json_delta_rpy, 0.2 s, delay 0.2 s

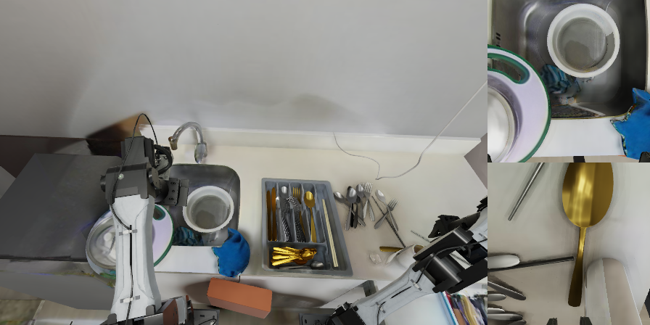R 251 -572 113, 9 13 -99, -100 -1 -9, 16. L 274 277 293, 43 -1 -90, 0 -100 1, 92. Camera -69 72 877, 63 0 -78, 3 -100 3

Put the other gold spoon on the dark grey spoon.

{"right": {"position": {"x": 0.0, "y": -0.5, "z": -6.1}, "rotation": {"roll": 1.7, "pitch": 1.2, "yaw": -0.5}, "grip": 0.16}}
